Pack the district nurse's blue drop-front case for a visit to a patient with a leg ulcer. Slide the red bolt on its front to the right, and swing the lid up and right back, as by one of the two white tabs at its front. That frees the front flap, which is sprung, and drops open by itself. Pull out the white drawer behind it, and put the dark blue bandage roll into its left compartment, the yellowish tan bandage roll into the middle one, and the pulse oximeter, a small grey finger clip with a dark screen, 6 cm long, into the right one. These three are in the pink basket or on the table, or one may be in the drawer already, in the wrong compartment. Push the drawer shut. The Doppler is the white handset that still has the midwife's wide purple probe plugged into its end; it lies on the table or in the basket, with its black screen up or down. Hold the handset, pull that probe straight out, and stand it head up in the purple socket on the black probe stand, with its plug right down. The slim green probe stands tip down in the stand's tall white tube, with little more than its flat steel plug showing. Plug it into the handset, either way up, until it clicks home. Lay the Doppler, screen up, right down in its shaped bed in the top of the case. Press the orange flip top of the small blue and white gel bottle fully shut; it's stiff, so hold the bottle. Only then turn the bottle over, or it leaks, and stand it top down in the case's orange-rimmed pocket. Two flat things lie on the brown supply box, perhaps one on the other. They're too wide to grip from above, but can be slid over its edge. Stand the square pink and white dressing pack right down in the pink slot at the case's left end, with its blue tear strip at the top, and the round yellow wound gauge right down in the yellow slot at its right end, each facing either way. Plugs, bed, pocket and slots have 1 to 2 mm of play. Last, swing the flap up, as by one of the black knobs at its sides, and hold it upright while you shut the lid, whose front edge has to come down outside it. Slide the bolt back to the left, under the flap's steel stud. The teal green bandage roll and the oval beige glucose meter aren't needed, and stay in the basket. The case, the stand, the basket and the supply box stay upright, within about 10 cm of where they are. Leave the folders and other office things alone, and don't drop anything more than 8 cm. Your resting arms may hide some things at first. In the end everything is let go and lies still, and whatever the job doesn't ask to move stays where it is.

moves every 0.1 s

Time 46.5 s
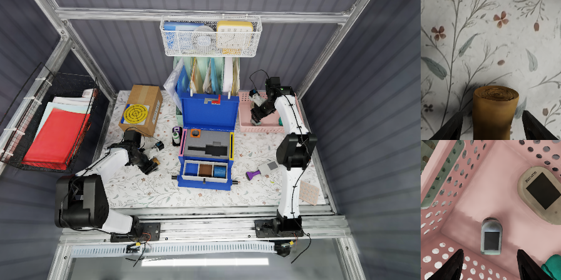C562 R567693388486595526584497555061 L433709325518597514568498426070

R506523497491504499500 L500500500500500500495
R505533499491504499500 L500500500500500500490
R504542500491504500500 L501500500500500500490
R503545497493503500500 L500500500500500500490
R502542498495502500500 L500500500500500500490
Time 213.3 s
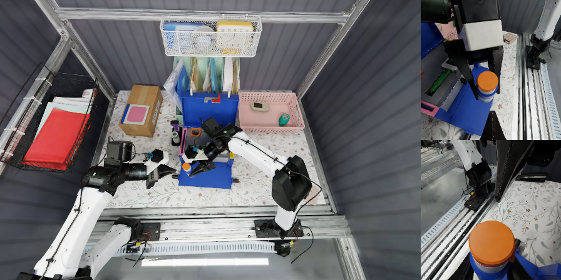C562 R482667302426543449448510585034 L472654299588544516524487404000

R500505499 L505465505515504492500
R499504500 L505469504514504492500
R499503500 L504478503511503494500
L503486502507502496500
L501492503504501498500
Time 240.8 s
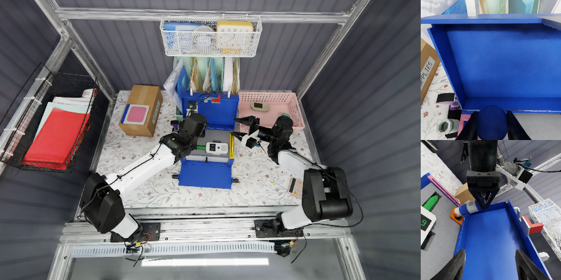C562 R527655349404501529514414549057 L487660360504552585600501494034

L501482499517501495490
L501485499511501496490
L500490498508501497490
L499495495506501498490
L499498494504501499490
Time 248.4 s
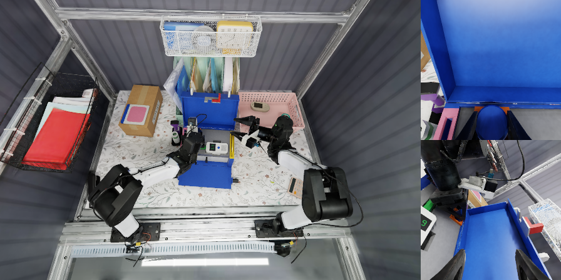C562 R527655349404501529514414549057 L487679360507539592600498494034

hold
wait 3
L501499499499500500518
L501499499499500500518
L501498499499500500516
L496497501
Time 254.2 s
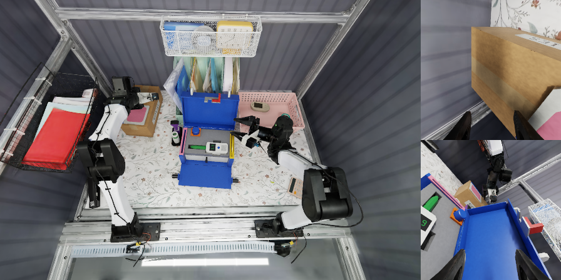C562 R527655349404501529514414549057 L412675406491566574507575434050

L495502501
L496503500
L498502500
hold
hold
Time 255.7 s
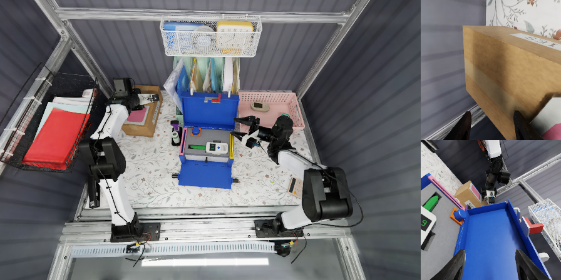C562 R527655349404501529514414549057 L412679406491567573507574433050

L502513503
L501515498
L501517494
L501517489
L501519482497500500500
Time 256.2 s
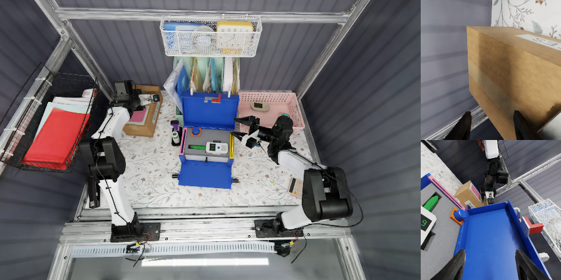C562 R527655349404501529514414549057 L412680408491563577507578438050

L500520476495500500500
L500520471493500500500
L500520468492500499500
L501521467491500499500
L500521466491500499500
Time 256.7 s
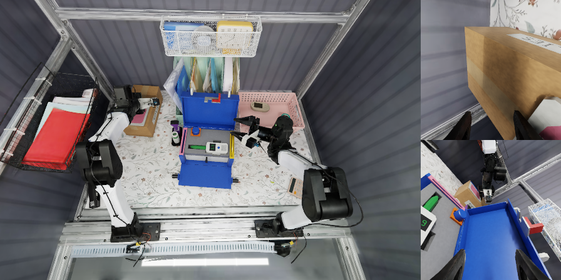C562 R527655349404501529514414549057 L412679403491560580506580440050

L499521466491500499500
L498521465491500499500
L497522465491499499500
L497522465491499499500
L497523464490499499500
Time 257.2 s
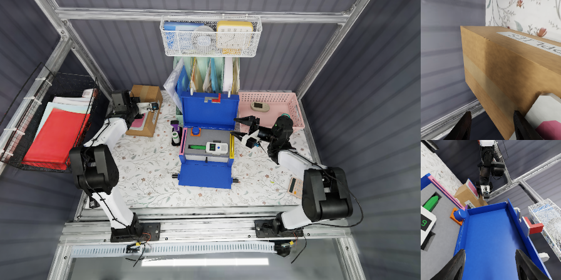C562 R527655349404501529514414549057 L412679396492559580505580441050

L497520470490499499500
L497517475490499499500
L498512481490499499500
L498508483490499499500
L498502486491499499500
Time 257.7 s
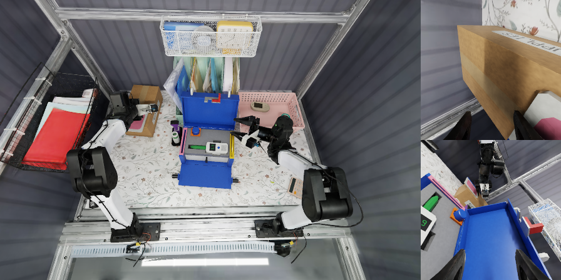C562 R527655349404501529514414549057 L412679393492561579505579439050

L499496489492499499500
L498485490494498499500
L498474492496498499500
L497475478499496500500
L497480463501494500500
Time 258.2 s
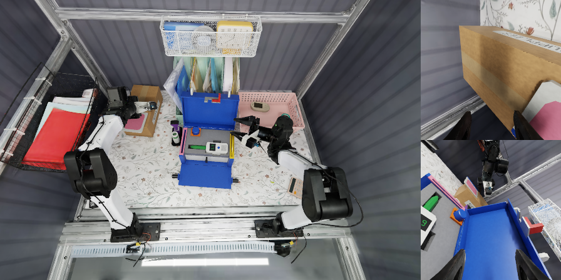C562 R527655349404501529514414549057 L412675390492566575506575434050

L497485451502493500500
L496483449504491500500
L495480454507491501500
L494482457508490501500
L494484468507491501500
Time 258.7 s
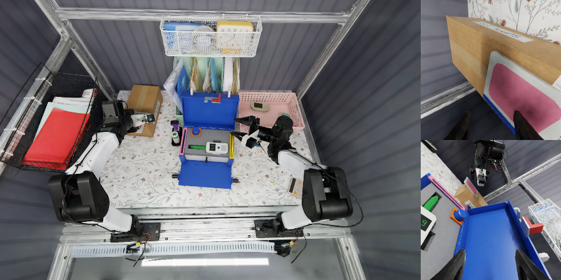C562 R527655349404501529514414549057 L412673371487567573510574434050

L494485474507492500500
L496487477507493500500
L497490476506494500500
L497489478505494500500
L497487483506495501500
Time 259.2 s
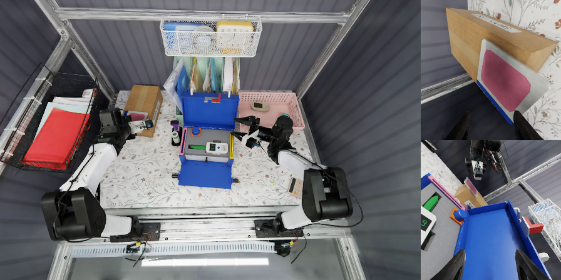C562 R527655349404501529514414549057 L411672363483565574512576436050

L498489486505495500500
L499492486505495500500
L499492487504495500500
L499493487504496500500
L498492487505496500500
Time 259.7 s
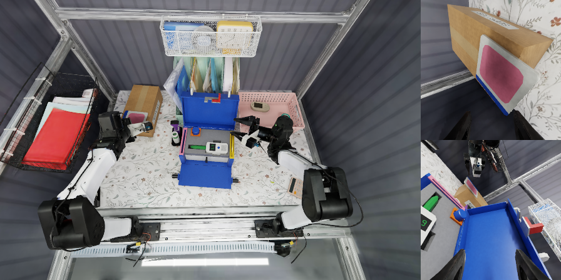C562 R527655349404501529514414549057 L411671359481564575513577438050

L499493489504496500500
L498493492504497500500
L498492495504497500500
L499493495504497500500
L499493495504497500500
L499493495504497500500
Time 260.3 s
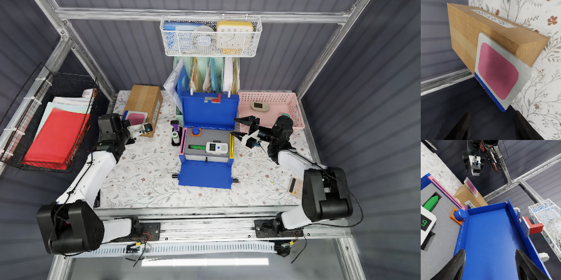C562 R527655349404501529514414549057 L411671357480563575514578439050

L499493497503498500500
L499494499503498500500
hold
hold
hold
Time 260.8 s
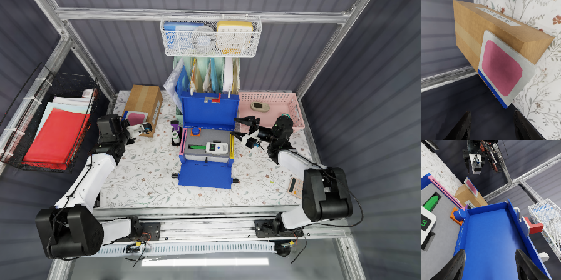C562 R527655349404501529514414549057 L410669356478561577516580441050

hold
hold
L500499502499501500540
L501498503499501500540
L500504503502502501524
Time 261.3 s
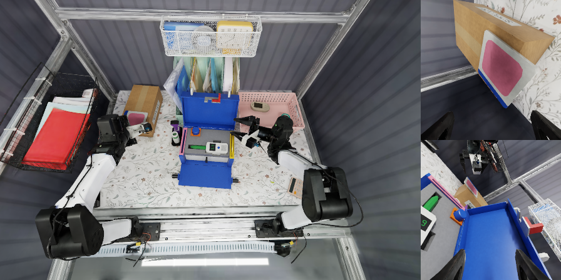C562 R527655349404501529514414549057 L410669356478560577516580442090

L500511503504503501500
L500518501510503503500
L501519499514503505500
L501513503520503506500
L499501510524502506500
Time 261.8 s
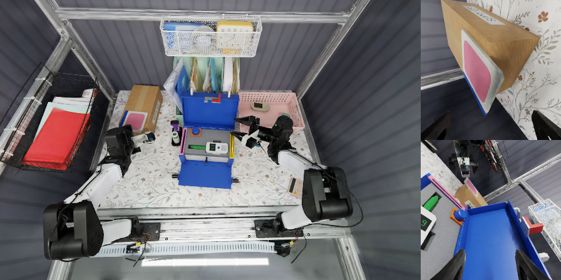C562 R527655349404501529514414549057 L411681353478554581513584448092

L497490521525502506500
L496487527521502506500
L495487527517502505500
L496489521513502504500
L497491516510502504500
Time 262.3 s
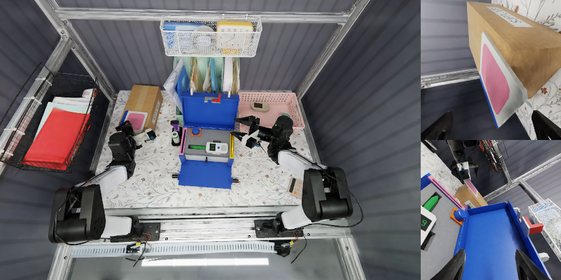C562 R527655349404501529514414549057 L410680360476534591509594467092

L498495514507502504500
L497498513505502503500
L497500513505502503500
L496500513505501503500
L496498512504501503500
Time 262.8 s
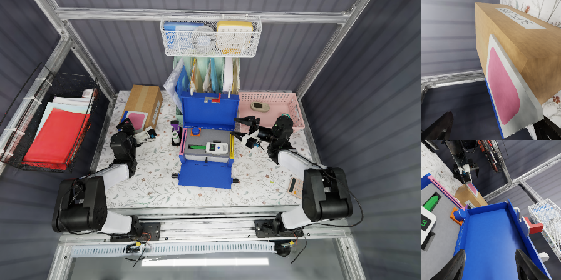C562 R527655349404501529514414549057 L409679363476529593508596472092

L496497509503501502500
L496496507502501502500
L497497507
L497499507
L498499507
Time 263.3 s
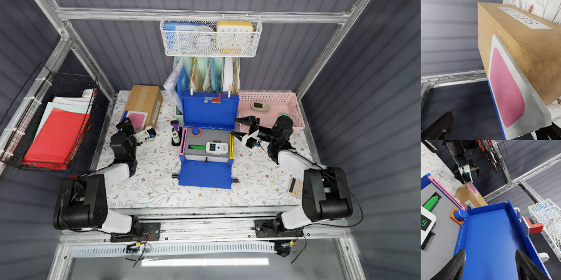C562 R527655349404501529514414549057 L409679364476526593507596475092

L498499505
L499499503
hold
hold
hold
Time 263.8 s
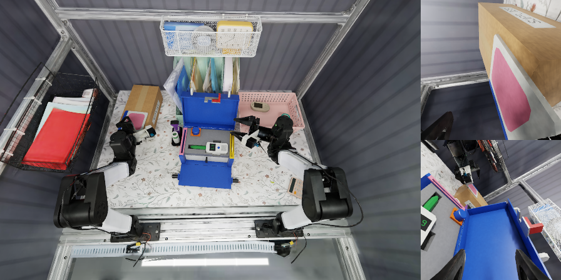C562 R527655349404501529514414549057 L409679365477526594505597475092

hold
hold
L500501500500500500460
L500500500500500500460
L500500500500500500460
L500499500500500500460
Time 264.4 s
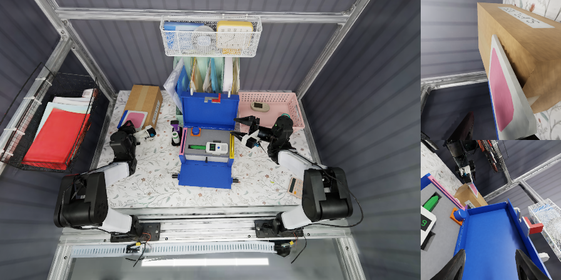C562 R527655349404501529514414549057 L409679365477526594505597474044

L500499500500500500460
L500499500500500500476
L500499500500500500494
L500502499
L500502499
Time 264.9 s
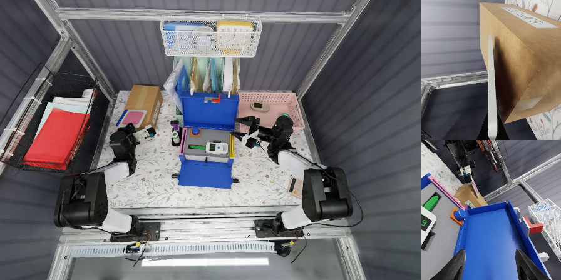C562 R527655349404501529514414549057 L409678366477525594505597475005

L500502499
L500502499
L500502499
L500502499
L500502499
L500502499
L500502499
L500502499
L500502499
L500502499
L500502499
L500504498
L500505498
L500494498
L500483497
L506474495501498494496
L512466494504497488496
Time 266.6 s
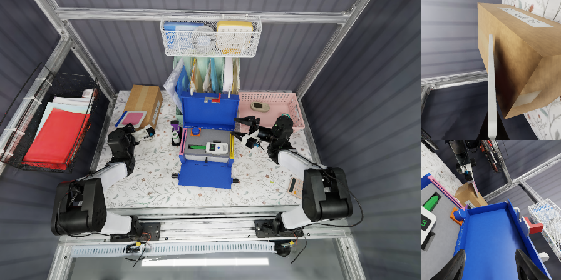C562 R527655349404501529514414549057 L409676364477530593508596471005

L513466496507496486496
L513470499509496487496
L509477500508495489496
L507481501508495491496
L507478501509495491496
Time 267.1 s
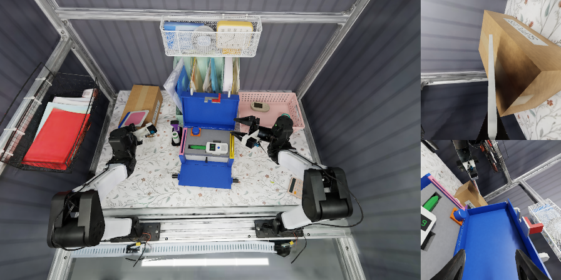C562 R527655349404501529514414549057 L414673361478533592521593471005

L507473501511496492496
L505472502511496493496
L503474503510497495496
L501477504509497497496
L501478505509498498496
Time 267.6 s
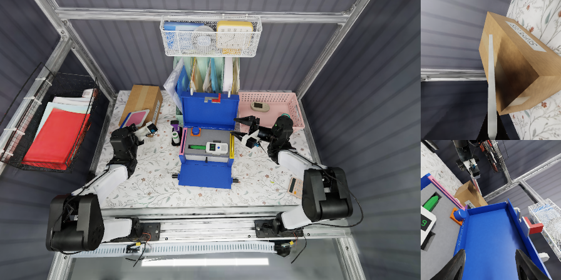C562 R527655349404501529514414549057 L415672360478534592528592473005

L501476505510498499496
L501475506510499499496
L501476505510499500496
L500478505509499500496
L500483504507499500496
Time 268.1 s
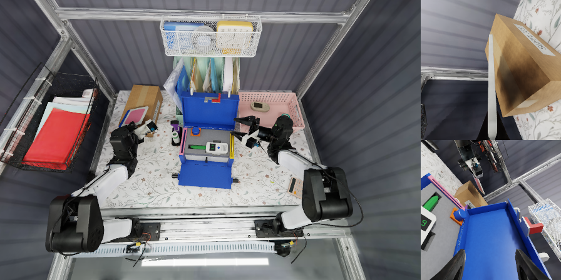C562 R527655349404501529514414549057 L415668361477528593529593479005

L500490503504500500496
L499496501
hold
L500502499
L500503499
L500503499
L500503499
L500503499
L500503499
L500503499
L500503499
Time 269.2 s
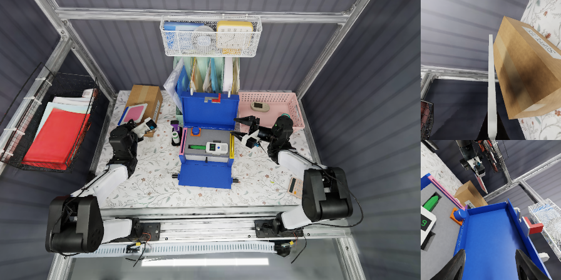C562 R527655349404501529514414549057 L415666362477525594529594482005

R501490496494502505488 L506503495498499492496
R502481493488504510488 L511504491497499484496
R502475488483505515493 L515501489497498476496
R502471486481506518500 L518500489496498473496
R499472487480506519500 L519500490495498471496
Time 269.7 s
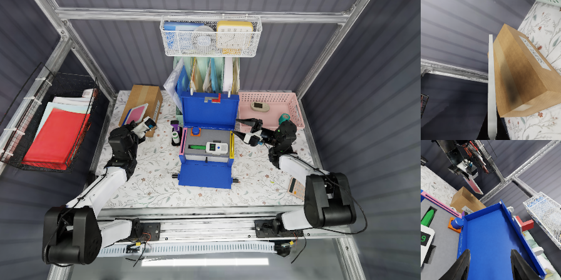C562 R528649346406494534527425561045 L419663359480529594547587483005

R496475488480506520500 L519499490495498470496
R494478490479506520500 L519499490494498469496
R494480491479507520500 L519500489494498469496
R493481492478508520500 L520500489493499468496
R493482493479508520500 L521500489493499468496
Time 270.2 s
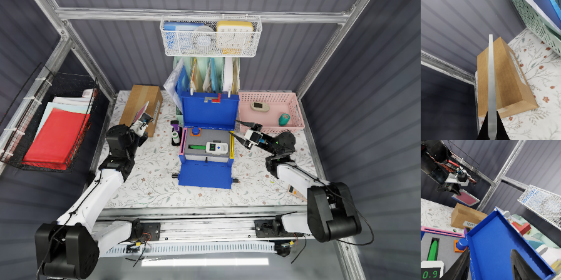C562 R524643341411484543544450574045 L425659355489537592575564483005

R493485494478508521500 L521500489493499469496
R493488496478509521500 L522499489494499469496
R493490496478509520500 L522499488494499469496
R493489496478509520500 L522497489494499469496
R494490496478510520500 L522495489494499469496
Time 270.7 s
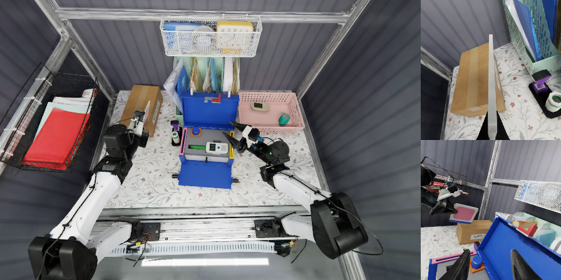C562 R518638337418477553557480580045 L432656351502542591593533483005

R494494497476510520500 L522494490495499469496
R494497498476510520500 L522494489495499469496
R495498499475510519500 L521494489494499469496
R495498499475510519500 L521493490494499469496
R496498498476510519500 L522492490495499469496
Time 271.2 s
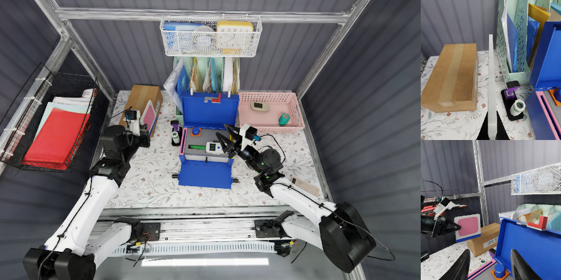C562 R512634333428476565563515576045 L438652348514542590599497486005

R495497498476511519500 L522492490495499469496
R495496498477511519500 L522492489495499469496
R495493498477511519500 L521494489495499470496
R496488499478511520500 L521495489494499470496
R496486498479511520500 L521498489494499470496
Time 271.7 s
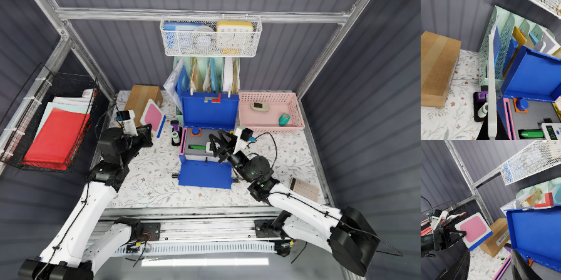C562 R507634329437482575563544564045 L444646344525536590593465488005

R496487498479511520500 L520500489494499470496
R495490497479511520500 L520501490494499470496
R494491497479511520500 L519498491495499470496
R492493496478510520500 L519495492496499470496
R491495497478510519500 L519493492496499470496
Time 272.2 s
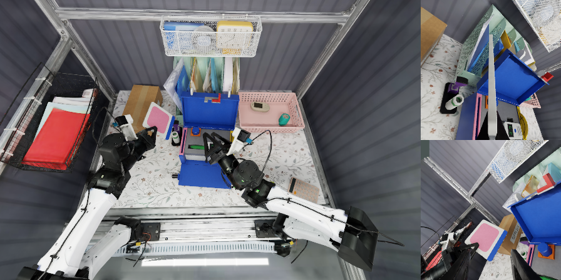C562 R501629325448489585553574542045 L451644339536529589572431494005

R487501498478510518500 L519493492497499470496
R485505498477510518500 L519493492497499470496
R481508498477509517500 L518493492497499470496
R479508497478509518500 L516492493497498470496
R486506499484508513500 L515491494497497470496
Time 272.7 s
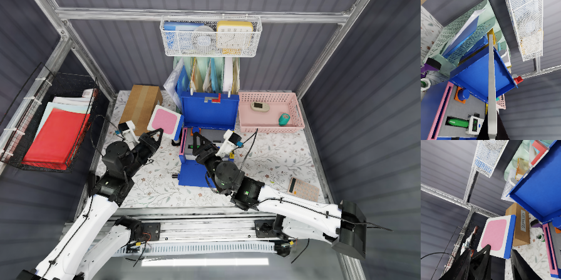C562 R493629323456501590538591518045 L458641336543519588546411496005

R494505500490506507500 L514491494497496470496
R501503501495505503500 L513491494497496470496
R502500501498503502500 L512491495497495470496
R500499500 L510491495497495470496
R500499500 L509491496497495472496
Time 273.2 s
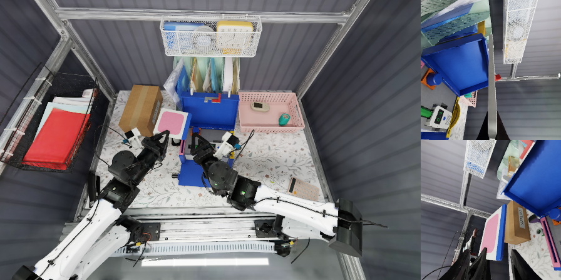C562 R492631323460506591533594509045 L465637331546505588508400501005

L505493498498495478496
R496500499498501502500 L503495499499495483496
R492500499496502504500 L502498500499495487496
R490501498495502505500 L502501500499496489496
R488500498494502505500 L503502500499497490496
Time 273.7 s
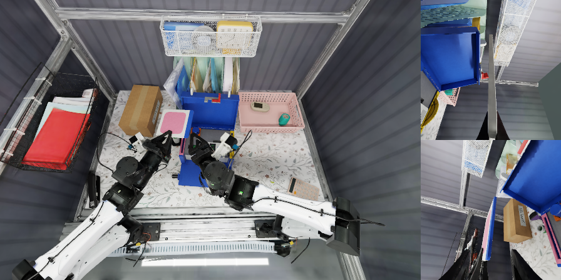C562 R490631323460508591530595505045 L468634330544497590488401502005

R490500498494503505500 L503504500499497491496
R491500499494503505500 L504504500498497492496
R493501498495503504500 L503506501498498494496
R496502499497502502500 L501507502498498496496
R498501499 L500508503498498499496
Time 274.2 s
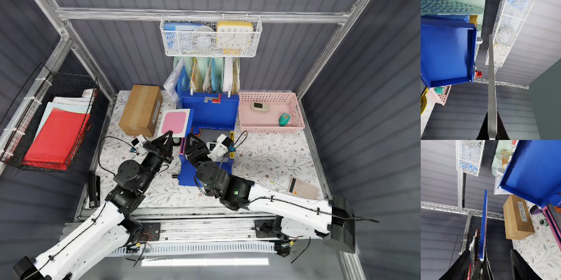C562 R487632322461511592525597499045 L469632329542493590478402502005

L501510503
R498498500 L502510503
R498498500 L502510503
R498498500 L502509502
L501506501
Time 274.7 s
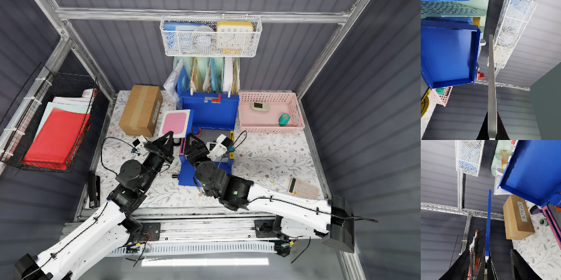C562 R487631322462511592525597498045 L469634329541494591479402504005

L500502501
hold
hold
hold
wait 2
R498501511498500500500
